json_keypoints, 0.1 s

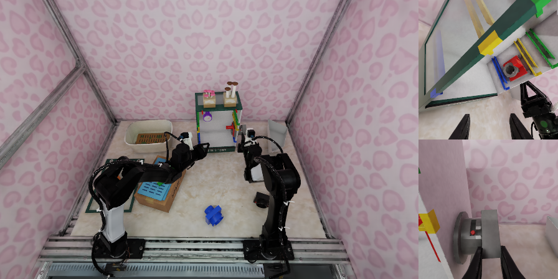R 509 -250 137, 100 6 -1, 6 -100 -1, 21. L 433 -35 137, 79 -57 -24, -25 -65 72, 46. Camera -145 -62 880, 64 0 -77, 1 -100 0
{"right": {"points": [389.0, -257.8, 137.1, 507.5, -229.9, 136.8, 510.1, -270.6, 136.3]}, "left": {"points": [338.7, 32.7, 166.1, 424.9, -57.0, 161.1, 441.6, -14.0, 113.8]}}

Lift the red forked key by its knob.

{"right": {"points": [389.0, -257.8, 137.1, 508.2, -240.3, 136.6, 509.4, -260.2, 136.4]}, "left": {"points": [340.8, -7.4, 175.3, 441.7, -77.8, 193.2, 452.2, -46.9, 136.7]}}
